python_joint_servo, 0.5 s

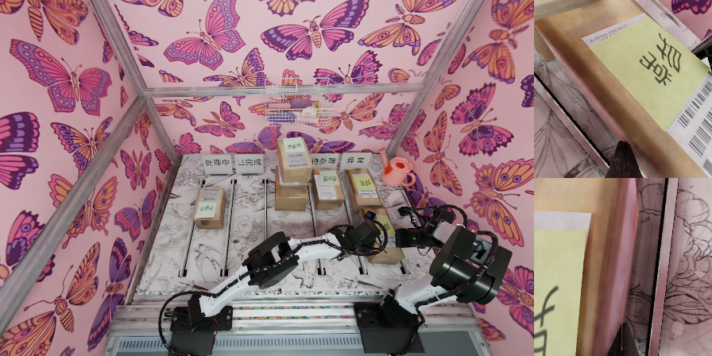R joints -39 91 44 -32 -30 -40, 265 -415 32, 42 28 -86, 12 -96 -26, 0. L joints -70 143 114 -14 -9 -26, 252 -295 58, 39 -63 -67, -68 -69 24, 0. Camera -98 80 887, 62 0 -78, -1 -100 -1
right.servo_j([-0.683, 1.586, 0.765, -0.564, -0.516, -0.698])
right.gripper.move(0.000)
left.servo_j([-1.215, 2.499, 1.987, -0.240, -0.157, -0.460])
left.gripper.move(0.000)

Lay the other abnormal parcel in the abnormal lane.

right.servo_j([-0.700, 1.585, 0.808, -0.607, -0.537, -0.716])
left.servo_j([-1.197, 2.401, 1.864, -0.201, -0.153, -0.450])
